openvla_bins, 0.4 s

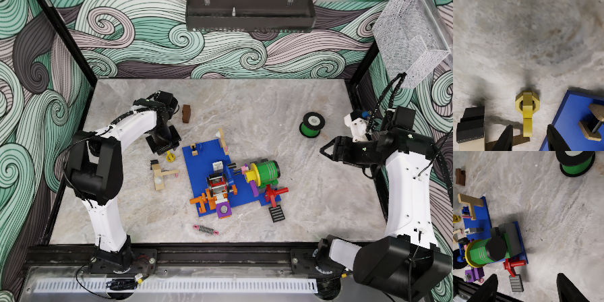R 301 5 762, -42 1 91, 89 22 40, 58. L -207 -2 945, 0 45 89, 87 -45 23, 35. Camera 890, 1 -48 -88

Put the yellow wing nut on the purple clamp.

128 128 128 128 128 128 157 128 133 134 126 127 129 97
